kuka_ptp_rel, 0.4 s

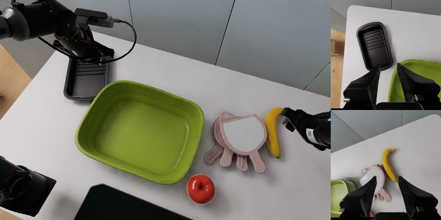R joints -2 92 -54 13 31 1, 373 -298 154, 46 14 -88, -18 -95 -25, 56. L joints -5 96 -66 18 49 -30, 378 314 166, 25 11 -96, 20 -98 -6, 39. Camera 24 -58 700, 44 17 -88, 35 -94 0

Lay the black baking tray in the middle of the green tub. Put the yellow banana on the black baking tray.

R: PTP_REL {A1 0.27, A2 11.51, A3 -7.34, A4 3.87, A5 -1.57, A6 -0.84}
R: GRIP(55.7)
L: PTP_REL {A1 -0.07, A2 13.48, A3 -10.32, A4 3.72, A5 2.95, A6 -7.76}
L: GRIP(37.9)
